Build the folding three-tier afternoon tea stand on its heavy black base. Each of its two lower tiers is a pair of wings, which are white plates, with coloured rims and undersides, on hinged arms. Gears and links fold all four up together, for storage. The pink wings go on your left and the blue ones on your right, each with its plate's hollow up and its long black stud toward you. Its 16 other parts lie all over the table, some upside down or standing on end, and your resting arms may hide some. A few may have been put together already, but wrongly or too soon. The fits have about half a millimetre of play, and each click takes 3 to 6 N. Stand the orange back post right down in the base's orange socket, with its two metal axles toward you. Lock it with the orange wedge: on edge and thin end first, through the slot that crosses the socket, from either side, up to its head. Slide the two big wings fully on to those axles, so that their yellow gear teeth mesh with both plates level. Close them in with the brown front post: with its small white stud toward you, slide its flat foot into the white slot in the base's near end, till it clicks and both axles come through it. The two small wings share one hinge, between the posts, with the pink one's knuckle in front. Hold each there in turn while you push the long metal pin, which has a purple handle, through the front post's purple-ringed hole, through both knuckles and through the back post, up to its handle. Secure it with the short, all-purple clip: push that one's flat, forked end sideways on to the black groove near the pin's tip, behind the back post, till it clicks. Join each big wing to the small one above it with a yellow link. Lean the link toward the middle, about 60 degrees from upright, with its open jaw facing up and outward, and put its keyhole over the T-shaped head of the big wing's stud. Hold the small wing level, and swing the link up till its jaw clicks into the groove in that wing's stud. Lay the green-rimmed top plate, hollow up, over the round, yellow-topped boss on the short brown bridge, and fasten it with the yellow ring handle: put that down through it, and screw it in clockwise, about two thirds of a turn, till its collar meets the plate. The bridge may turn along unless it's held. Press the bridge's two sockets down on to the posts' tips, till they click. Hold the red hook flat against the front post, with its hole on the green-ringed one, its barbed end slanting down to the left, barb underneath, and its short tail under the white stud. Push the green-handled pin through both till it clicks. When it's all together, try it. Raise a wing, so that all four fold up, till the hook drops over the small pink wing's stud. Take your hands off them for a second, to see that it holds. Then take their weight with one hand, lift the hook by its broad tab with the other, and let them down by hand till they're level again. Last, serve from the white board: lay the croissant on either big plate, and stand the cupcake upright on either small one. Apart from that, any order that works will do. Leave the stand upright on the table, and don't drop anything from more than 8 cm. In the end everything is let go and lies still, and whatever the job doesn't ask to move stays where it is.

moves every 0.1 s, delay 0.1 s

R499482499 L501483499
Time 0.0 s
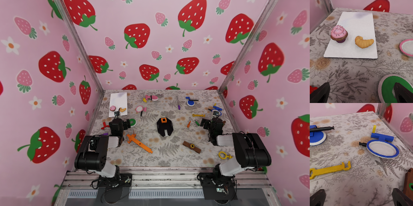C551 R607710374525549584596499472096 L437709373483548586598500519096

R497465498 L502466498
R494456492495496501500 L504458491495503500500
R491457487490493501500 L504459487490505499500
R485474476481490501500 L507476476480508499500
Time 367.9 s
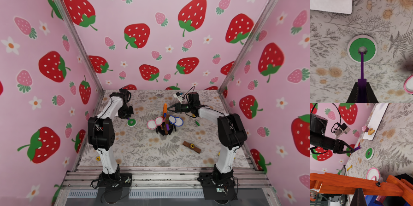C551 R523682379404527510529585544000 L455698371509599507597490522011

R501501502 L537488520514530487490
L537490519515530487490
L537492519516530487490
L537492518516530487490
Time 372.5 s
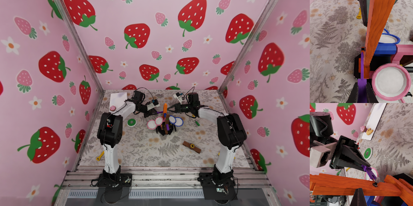C551 R524683380405528511530585543000 L505695380580560509512500401011

L505499500
L505500500
L504500500
L503501499
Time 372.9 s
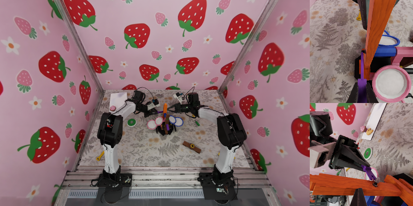C551 R524683380405528511530585543000 L506695380580559510511501401011

L502502499
L502502499
L502502499
L503502499
L503502500
L504502500
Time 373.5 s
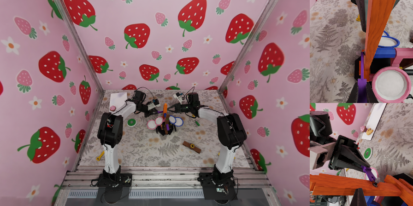C551 R524683380405528511530585543000 L507694380580559510511501401011

L505501500
L505501501
L503501502
L502500502
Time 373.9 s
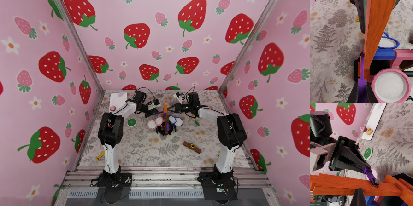C551 R524683380405528511530585543000 L508695380580559509511501401011

hold
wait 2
L504500501
L506499502
L505499502
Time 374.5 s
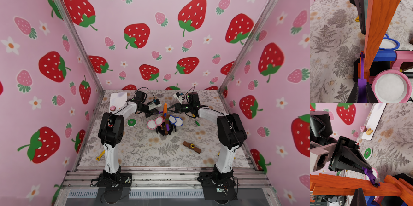C551 R524683380405528511530585543000 L508695380580559509511500401011

L506499502
L508498502
L508498502
L507499502
